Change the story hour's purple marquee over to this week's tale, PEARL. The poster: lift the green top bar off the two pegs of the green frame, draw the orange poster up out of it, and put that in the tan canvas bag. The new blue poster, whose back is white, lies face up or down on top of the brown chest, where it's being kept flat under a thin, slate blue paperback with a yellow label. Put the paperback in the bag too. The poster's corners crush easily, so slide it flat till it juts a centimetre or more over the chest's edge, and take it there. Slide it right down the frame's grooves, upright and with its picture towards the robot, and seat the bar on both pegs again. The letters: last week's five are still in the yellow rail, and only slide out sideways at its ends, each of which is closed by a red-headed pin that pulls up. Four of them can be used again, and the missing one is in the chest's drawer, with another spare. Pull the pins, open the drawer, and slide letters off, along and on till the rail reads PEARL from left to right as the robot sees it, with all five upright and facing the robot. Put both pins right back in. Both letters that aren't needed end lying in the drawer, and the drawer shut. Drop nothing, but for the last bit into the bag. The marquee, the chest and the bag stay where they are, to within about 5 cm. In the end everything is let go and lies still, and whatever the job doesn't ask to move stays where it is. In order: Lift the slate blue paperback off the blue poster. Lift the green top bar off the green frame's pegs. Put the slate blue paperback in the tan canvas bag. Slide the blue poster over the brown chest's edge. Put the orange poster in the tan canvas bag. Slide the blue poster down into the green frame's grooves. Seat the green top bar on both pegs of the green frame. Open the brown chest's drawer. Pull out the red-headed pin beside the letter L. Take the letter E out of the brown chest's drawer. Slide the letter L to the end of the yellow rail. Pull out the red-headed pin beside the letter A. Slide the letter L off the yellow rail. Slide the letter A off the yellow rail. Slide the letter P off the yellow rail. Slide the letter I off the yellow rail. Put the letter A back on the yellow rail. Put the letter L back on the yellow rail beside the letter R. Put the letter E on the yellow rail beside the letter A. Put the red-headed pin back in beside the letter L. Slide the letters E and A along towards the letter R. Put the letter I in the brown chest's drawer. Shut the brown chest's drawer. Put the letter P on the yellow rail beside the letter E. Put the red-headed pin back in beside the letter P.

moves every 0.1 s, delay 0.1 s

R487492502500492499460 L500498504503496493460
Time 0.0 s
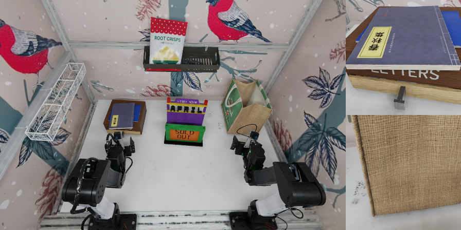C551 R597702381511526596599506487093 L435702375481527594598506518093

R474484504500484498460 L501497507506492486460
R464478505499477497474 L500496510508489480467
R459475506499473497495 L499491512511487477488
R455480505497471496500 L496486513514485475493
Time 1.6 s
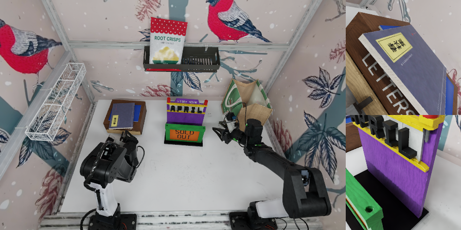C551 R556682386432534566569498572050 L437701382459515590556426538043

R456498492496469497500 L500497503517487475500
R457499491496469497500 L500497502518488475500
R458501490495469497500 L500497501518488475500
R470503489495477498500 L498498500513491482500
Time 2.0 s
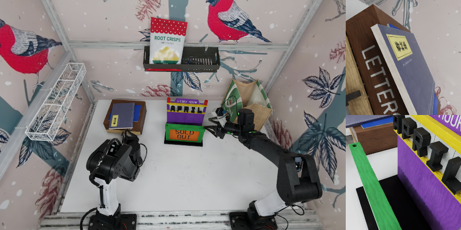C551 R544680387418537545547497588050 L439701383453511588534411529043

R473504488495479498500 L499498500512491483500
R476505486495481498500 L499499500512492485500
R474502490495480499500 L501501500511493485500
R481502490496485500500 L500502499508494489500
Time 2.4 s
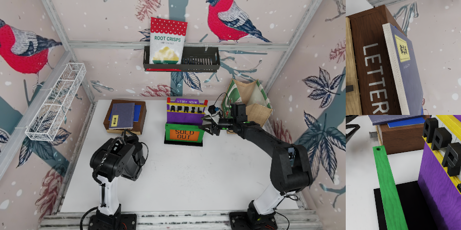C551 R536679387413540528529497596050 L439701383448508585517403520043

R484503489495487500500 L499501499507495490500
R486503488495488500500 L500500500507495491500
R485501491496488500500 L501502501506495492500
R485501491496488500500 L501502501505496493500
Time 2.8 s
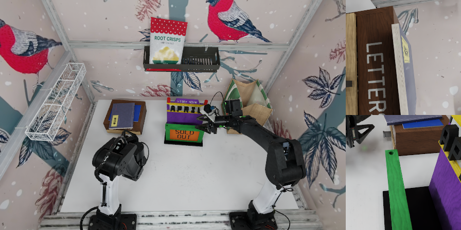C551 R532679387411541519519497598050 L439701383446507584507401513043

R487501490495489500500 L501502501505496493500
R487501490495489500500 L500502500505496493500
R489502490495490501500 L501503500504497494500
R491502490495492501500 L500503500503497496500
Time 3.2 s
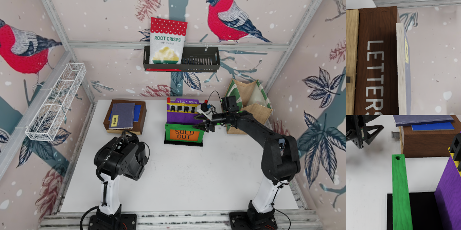C551 R528679387410543512511497599050 L439701383444506583501400508043

R494502489495494501500 L500502501501498498500
R496501490496496502500 L500502501
R496499491497496502500 L500502501
R496499492497496502500 L500502501
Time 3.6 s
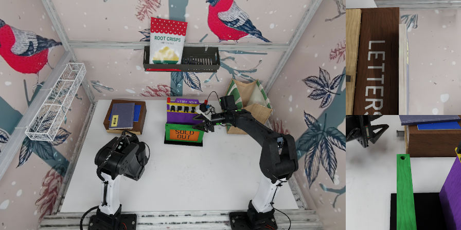C551 R528680386410543509509498600050 L439701382443506582498400506043

R496499493497497502500 L501502501
R497499494497498501500 L501503501
R497499495497498501500 L500503500
R497499496498498501500 L499503500
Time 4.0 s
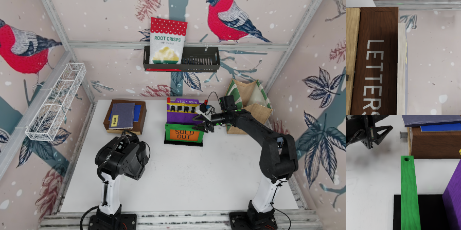C551 R527679385410543507507499600050 L440701383443506582498400505043

R498499498 L500502500
hold
hold
hold
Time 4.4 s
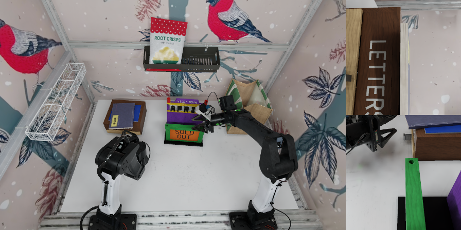C551 R527679384409542505505501600050 L440701383442506582498400506043

hold
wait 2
R502507506 L496500508
R503513511 L491501515499500501500
R504522511 L490501522
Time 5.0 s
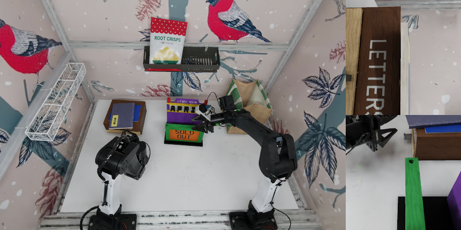C551 R527680385409542504505501600050 L439701384442506581498400506043

R506526509499501500500 L488501522
R505518506 L494501517
R505516503 L497502515499503502500
R506516502 L497502515499503502500
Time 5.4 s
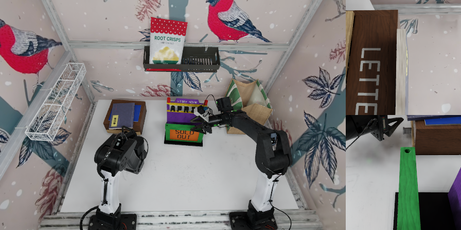C551 R526686387409542503504502600050 L435701389440506580497400505043

R506517501 L496502516499503502500
R506515501 L496499512
R506515501 L498498507
R505514501 L500500504
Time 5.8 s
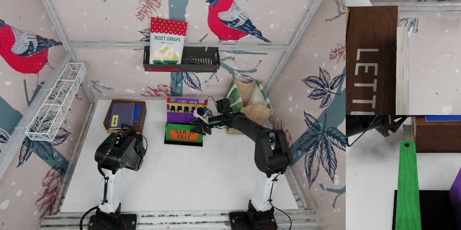C551 R526689387409542503504501600050 L434701393441505580498400505043

R505515501 L501500503
R505516501 L500500502
R505516500 L500499502
R506516499498502499500 L500499502
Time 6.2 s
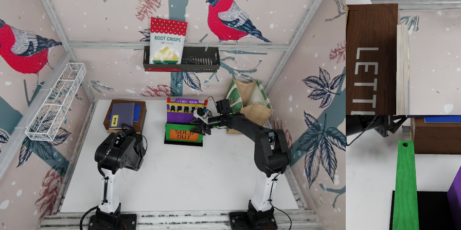C551 R525689387409541503503499600050 L434702393442506581498400506043

R506515500497502498500 L500498501500500500500
R506514501497502498500 L501498501
R506514501497503497500 L501498500
R506514501497503497500 L501497500
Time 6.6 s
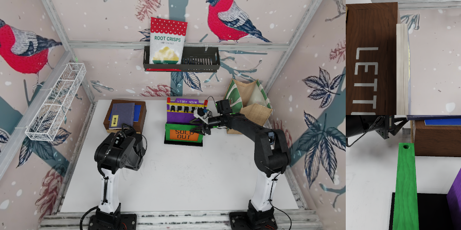C551 R525689387408540503503499600050 L434702394442506581499400507043

R506514500497503497500 L501497499
R506514500497503497500 L501497500
R506514501497503497500 L501497500
R506514500497503497500 L500497500
R506514500497503497500 L500497500
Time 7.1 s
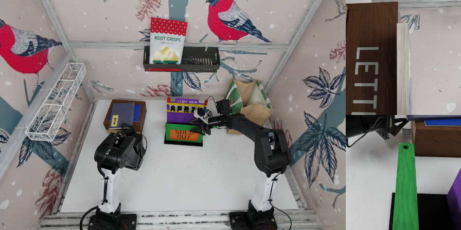C551 R525689387408539503503498600050 L434702394442506581499400507043

R505514500497503497500 L500497499
R505514500497503496500 L500498500
R505514500497503496500 L499498500
R505515500497503495500 L499497500
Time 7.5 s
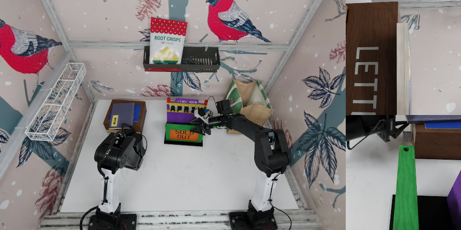C551 R525688387407538503502498600050 L434702394442506581499400507043

R505515500497503495500 L500498499
R505515500497503495500 L500498500
R505515500497503495460 L500498500502500500460
R505515500497503495460 L499498500502500500460
R505515497495502496467 L500498500501500500479
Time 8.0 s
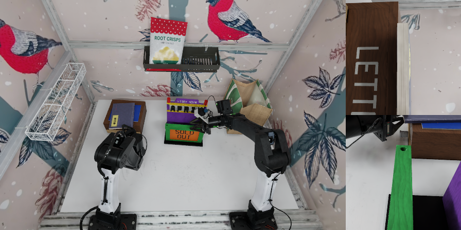C551 R525688388407538504503496600027 L434701394442506581498400506015

R505515498495502496478 L500501499499500500493
R505515498495502496478 L500502499499500500493
R505515498495502496478 L500502499499500501493
R505515498495502496490 L500502499
R504515498496502496490 L500502499
R504515498496502496490 L499502499
R504515498495502496490 L499502499
R505515498495502496490 L500502499
R504515498495502496490 L500502499
R504500499497502496490 L500486499500500500493
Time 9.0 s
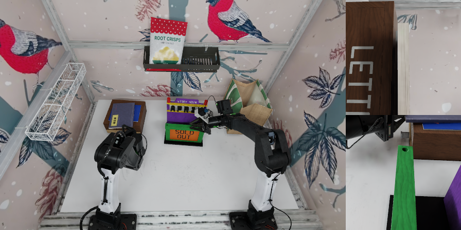C551 R525688388407537504503497600022 L434701394442505582498400505008

R504484499499502496490 L499470499501500499493
R504478499498502496490 L500461490
R504471498498502497490 L501456482501500500493
R504467498 L500462472
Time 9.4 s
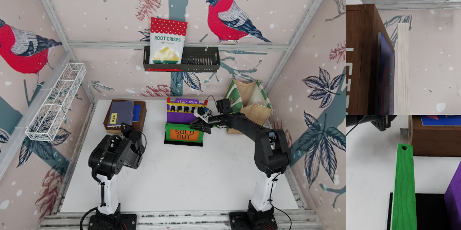C551 R526688387409541503504500600010 L434693392442505582498400505008

R502467502503501499500 L501469468
R499460502505500502500 L500473466
R500500500500500500500 L500500500
R500500500500500500500 L500500500500500500493
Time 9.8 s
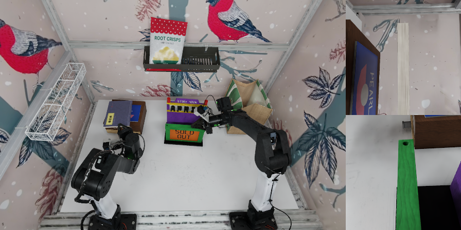C551 R527687387411545502506506600000 L434683383443505582499400505008

L501505505
R499495502 L501493499
R499495501 L501487500505501498493
R499495501 L501489501505501498493
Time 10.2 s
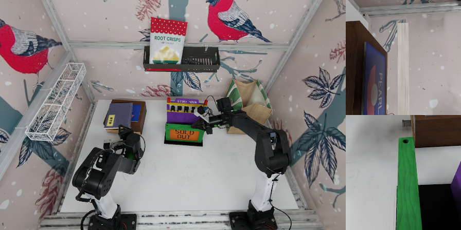C551 R527688386411545502506506600000 L435686383443508582500400510008

R499495501 L501490501504501498493
R499495501 L501490501504501498493
R499495502 L501491501504501498493
R499495501 L501493501503500499493
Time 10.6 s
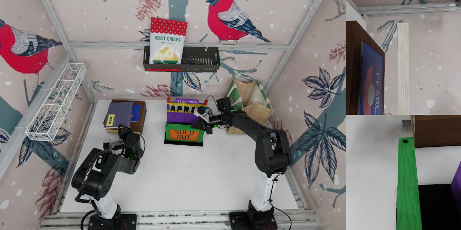C551 R527688386411545502506506600000 L435685383443507582500400508008

R499495501 L500496501
R499495501 L501497501
R499495501 L500497501
R499495501 L500498501
R499496501 L500498501
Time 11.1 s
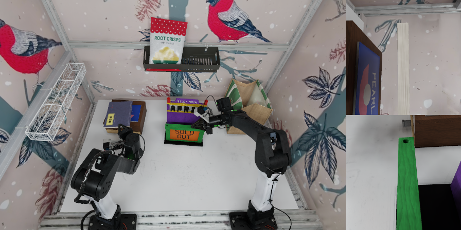C551 R527688386411545502506507600000 L435684383443506582500400507008

R499496502
R499496502
R499496501
R499496500
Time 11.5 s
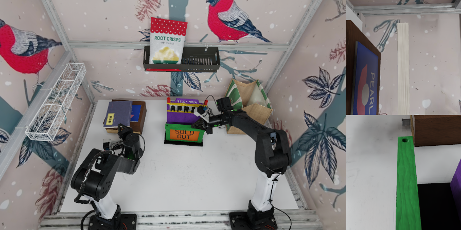C551 R527688387411546503506507600000 L435684383443505582499400506008

R499497500
R502495502504499504540
R505494504507498507540
R505495503507498506537
R504497500505498505512
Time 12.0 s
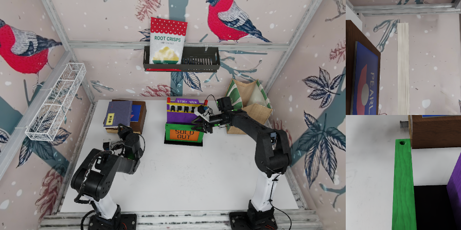C551 R528687388411544504506503600041 L435684383443505582499400506008

R501498497502498504506
R499498496501497503500
R499499495501498503500
R499499495500498503500
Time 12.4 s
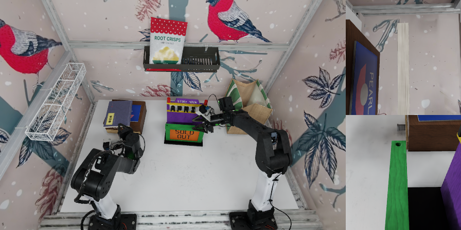C551 R528686389410543505506500600049 L435683384443505582499400506008

R499506496
R499509497
R500511499499499501500
R500513500
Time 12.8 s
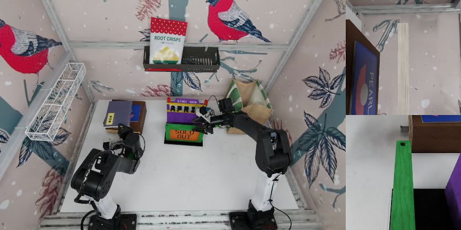C551 R528688388409541504504501600049 L435683384443505582499400506008

R500513501
R500515501
R501514501
R501511501
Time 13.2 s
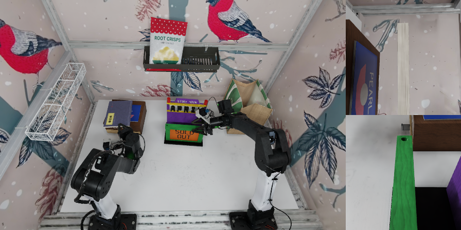C551 R528690388409541503504501600049 L435683384443505582499400506008

R501507501
R501503501500501499500
R501501500
hold
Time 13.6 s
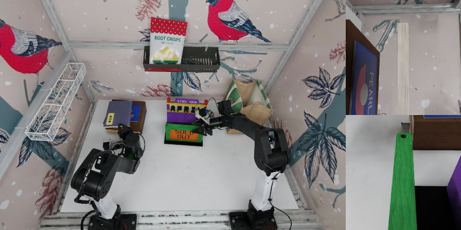C551 R528691388409540503504501600049 L435683384443505582499400506008

hold
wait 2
R501501501500501499460
R501500501500501500460
R501500501501501500468
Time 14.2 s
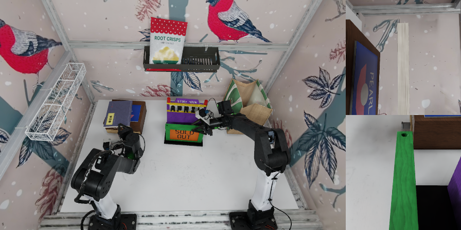C551 R528691388409540503504501600027 L435684384443505582499400506008

R500501501501500499478
R499501501501500499478
R499501501500500499478
R500485501502500499490
R500470502503501500490
R500464502503501500490
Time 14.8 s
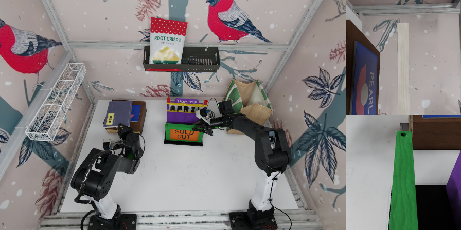C551 R529691388409540504505502600022 L435684384443505582499400506008

R500458502504500500490
R499454501504500501490
R498453499504499501490
R498465497
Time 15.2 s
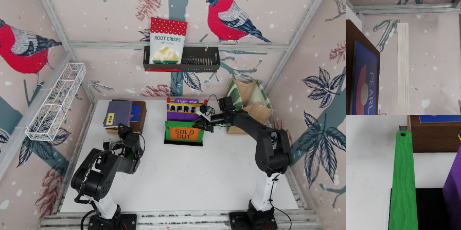C551 R529685389409542504505501600022 L435684384443505582499400506008

R499476496
R499486481500500501490
R498490467
R497491457
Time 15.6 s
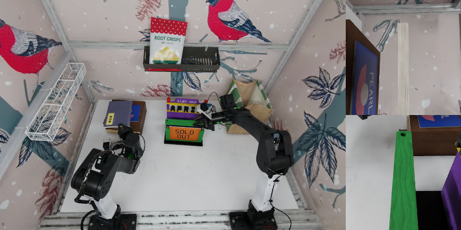C551 R529683387410543504506502600022 L435684384443505582499400506008

R493487456503499502490
R493485459505500502490
R494487459504500503490
R495489459504501503490
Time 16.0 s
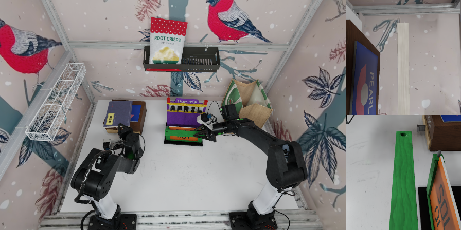C551 R529683371410544503505504600022 L435684384443505582499400506008

R495490460504501503490
R496492460504502503490
R496490474504502503490
R496493475504502503490
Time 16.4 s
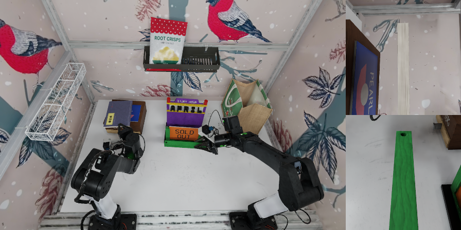C551 R529684356410544504506503600022 L435684384443505582499400506008

R496496474504503503490
R497501463503503503490
R496496474503502503490
R495499480504504503490
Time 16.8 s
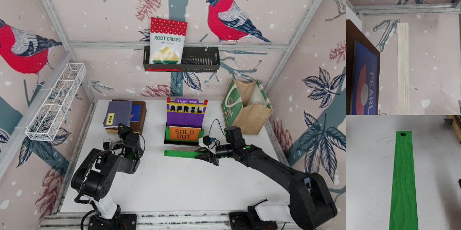C551 R529687345410544506508503600022 L435684384443505582499400506008

R495506481504506503490
R496514475503506503490
R495517479503508504490
R494517488505510505490
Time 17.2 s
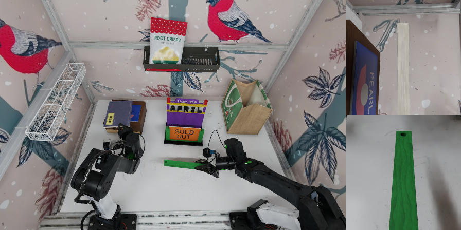C551 R529694334411545508511504599022 L435684384443505582499400506008

R494510496505509505490
R494510506506510505490
R492508515507511506490
R491510528508510506490
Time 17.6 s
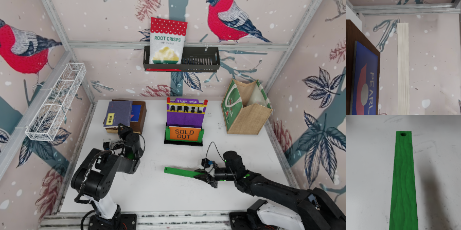C551 R529704329412545514518504598022 L435684384443505582499400506008

R491508539507508506490
R491492539510506507490
R491483546511505508490
R490479551512503509490
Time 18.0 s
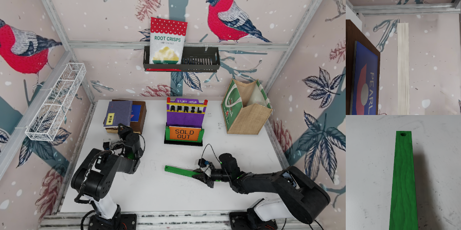C551 R529714335414548520526506596022 L435684384443505582499400506008

R491486555510502507490
R493496546508500506490
R493499535508498506490
R493500528508497505490
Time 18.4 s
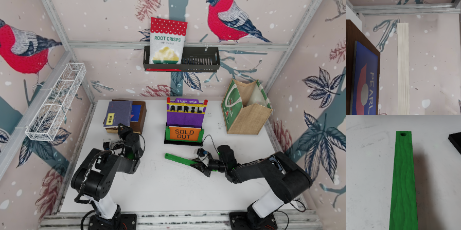C551 R528716349415545526531505595022 L435684384443505582499400506008

R493495520508497505490
R493494513508497505490
R493495508507496505490
R495499505506497504490
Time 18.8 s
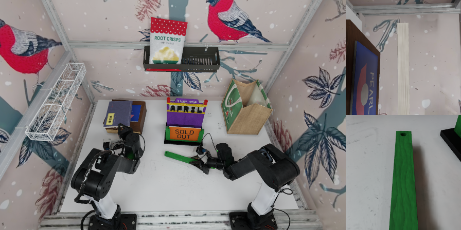C551 R527720354414544526531504595022 L435684384443505582499400506008

R496499505506497504490
R496497505506497504490
R497498504505498503490
R497499503505498503490
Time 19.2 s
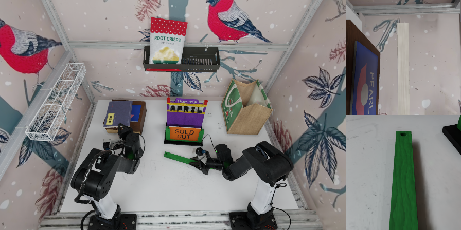C551 R527722354414543526530503595022 L435684384443505582499400506008

R497498502504498503490
R498497502504498502490
R498495502503498502490
R497494503503498502490
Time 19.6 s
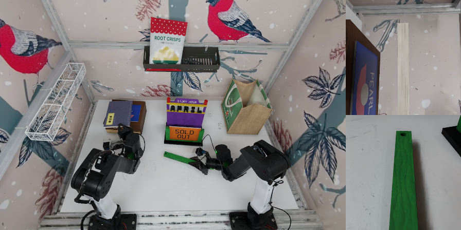C551 R527723354413542526530502595022 L435684384443505582499400506008

R497494503503498502490
R497494503503498502490
R497494503503498502490
R497494503503498502490
R497494503503498502490
R497494503503499502490
R498494503503499502490
R498495503
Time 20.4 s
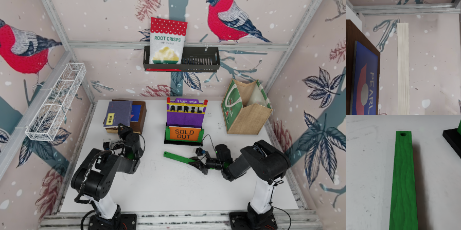C551 R526722354413541526529501596022 L435684384443505582499400506008

R499497502
R500499502
hold
hold
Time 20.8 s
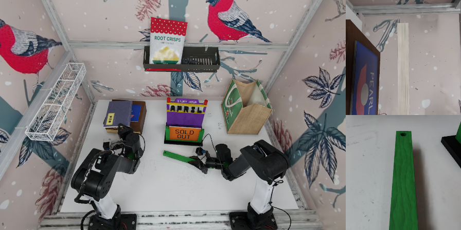C551 R526721355412539526529500596022 L435684384443505582499400506008

hold
hold
R500503499
R500506499
R500506499
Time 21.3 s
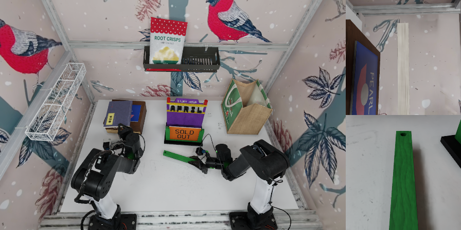C551 R526721355412539526529500596022 L435684384443505582499400506008

R500504499
R500500500500500500523
R500499500500500500523
R500500499500500500521
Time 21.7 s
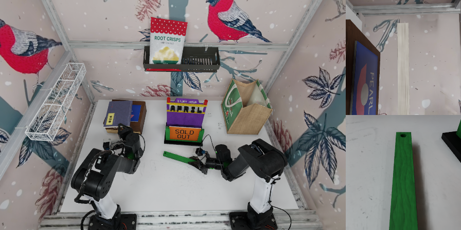C551 R526723355412539526529500596033 L435684384443505582499400506008

hold
hold
hold
hold
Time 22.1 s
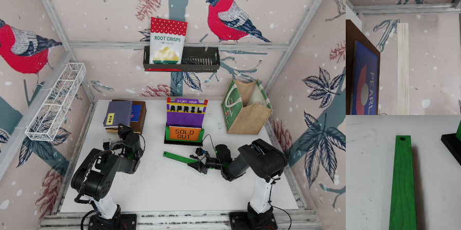C551 R526722355412539526529500596044 L435684384443505582499400506008

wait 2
L512499491500509500493
L525497483500517500493
R500490500 L533495475500524500493
R499478500 L538490473501527499493
R499465501 L539489475501528499493
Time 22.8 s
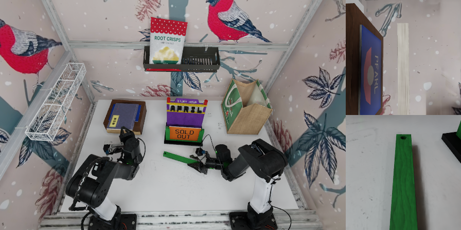C551 R526722355412540526528500596044 L441684379455506589500400507008

R499458501 L540493475500529500493
R503461500494503503515 L541497475499529501493
R506466497486504506515 L542499474499529502493
R509476493479505509509 L542499473499529502493
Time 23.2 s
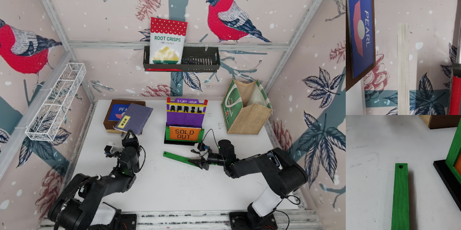C551 R526708355411536528529499596054 L452680372480505598499400505008

R510481492475506512500 L542499472499530502493
R509483492474507514500 L541498472499530502493
R508483491473507515500 L542499471498530503493
R508481491474507516500 L543501470498530503493
